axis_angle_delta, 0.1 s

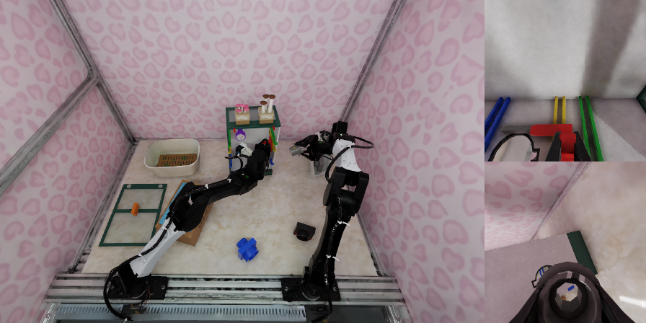R 545 -327 157, 50 66 -56, -30 -48 -82, 51. L 540 -161 198, 97 -23 -1, 0 -1 100, 13. Camera -145 -62 880, 64 0 -77, 1 -100 0

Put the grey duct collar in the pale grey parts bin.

right position: 0.2 -2.7 -1.0; rotation: -0.95 -0.23 0.20 15.3; gripper: 1.0
left position: 0.0 0.0 0.0; rotation: 0.37 -0.11 0.92 0.1; gripper: 0.0
